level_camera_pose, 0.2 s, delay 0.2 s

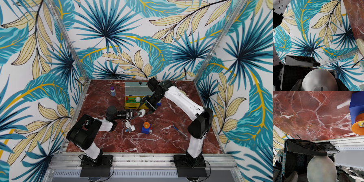R 49 667 363, -57 78 -25, 70 31 -64, 58. L 33 685 352, 100 -7 5, 4 88 47, 44. Camera 889, 1 78 62, 100 -1 0
R512667341443578475570531436058 L508671338600493505504588547044

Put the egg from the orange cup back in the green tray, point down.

R519657343439576477568535436059 L506672345599503515494598517040
